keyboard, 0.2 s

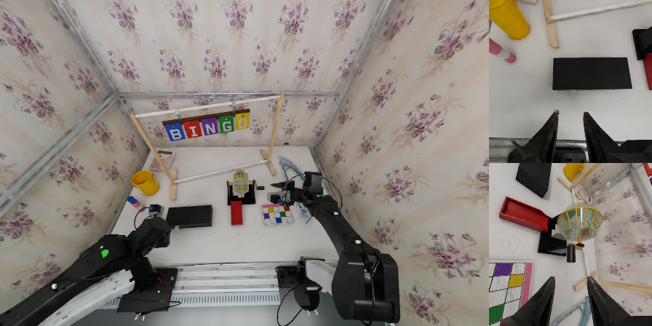R 134 626 365, -73 50 48, -5 -72 69, 45. L -314 657 202, -4 81 58, 100 0 6, 36. Camera 791, 1 77 64, 100 -1 0

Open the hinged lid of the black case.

R> x1 L> d1 f2 w1 x1
